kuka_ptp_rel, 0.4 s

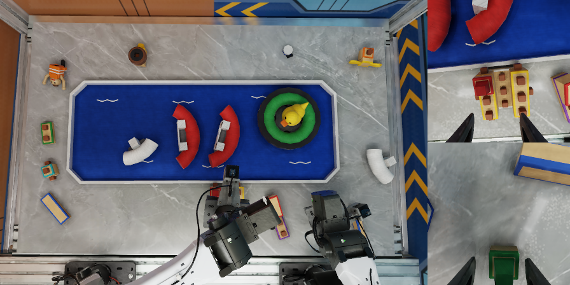R joints 9 68 30 -49 15 75, 173 -322 25, 11 -24 -96, -92 -39 -1, 53. L joints -63 116 103 -73 -11 -56, 218 -45 124, 21 1 -98, -10 -100 -3, 53. Camera 301 -10 860, 10 -1 -100, 1 -100 1

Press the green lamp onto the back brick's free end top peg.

R: PTP_REL {A1 0.08, A2 -0.71, A3 -0.07, A4 -0.62, A5 -0.41, A6 -0.37}
R: GRIP(53.2)
L: GRIP(53.5)
